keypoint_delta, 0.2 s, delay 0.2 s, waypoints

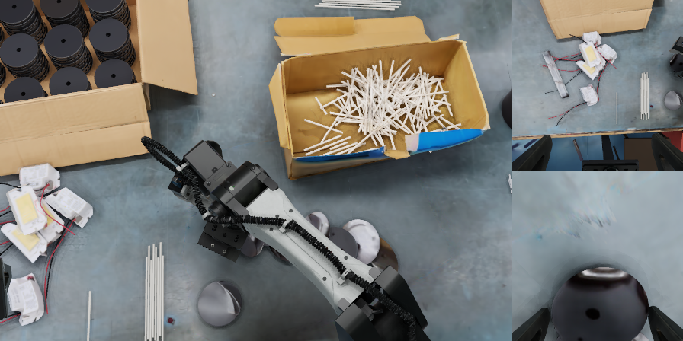R -37 1051 283, -7 99 12, 44 -8 90, 91. L -347 760 135, -1 90 44, 100 -2 5, 94. Camera 1071, 0 94 33, 100 0 0

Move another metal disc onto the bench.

R501496499492500501496498509 L500500500
